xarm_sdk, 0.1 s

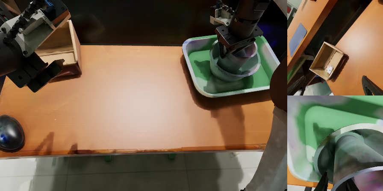R 428 -272 102, -2 -6 -100, 34 -94 5, 29. L 327 175 263, 76 -15 -64, -58 -61 -54, 92. Camera 59 -2 562, 45 -4 -89, -3 -100 3
right.set_servo_cartesian([428.4, -271.9, 102.1, 177.1, 2.3, 19.5])
right.set_gripper_position(268)
left.set_servo_cartesian([327.0, 174.8, 263.0, -139.6, -33.2, -68.8])
left.set_gripper_position(839)

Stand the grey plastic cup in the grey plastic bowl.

right.set_servo_cartesian([426.1, -270.6, 130.2, 176.2, 0.0, 19.5])
right.set_gripper_position(273)
left.set_servo_cartesian([327.0, 174.8, 263.0, -139.7, -33.2, -68.7])
left.set_gripper_position(850)
